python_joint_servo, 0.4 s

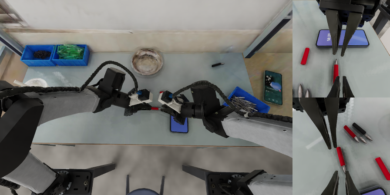R joints 28 97 34 15 -33 -30, 275 -59 40, 24 74 -62, 95 -31 -1, 14. L joints -29 112 52 4 53 48, 277 6 44, -9 -86 -50, -100 9 3, 7. Camera 96 2 602, 37 2 -93, 2 -100 -2
right.servo_j([0.495, 1.695, 0.593, 0.262, -0.573, -0.529])
right.gripper.move(0.014)
left.servo_j([-0.501, 1.958, 0.906, 0.061, 0.923, 0.843])
left.gripper.move(0.007)

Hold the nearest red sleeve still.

right.servo_j([0.505, 1.731, 0.597, 0.303, -0.544, -0.502])
right.gripper.move(0.012)
left.servo_j([-0.515, 1.988, 0.904, 0.142, 0.882, 0.798])
left.gripper.move(0.006)
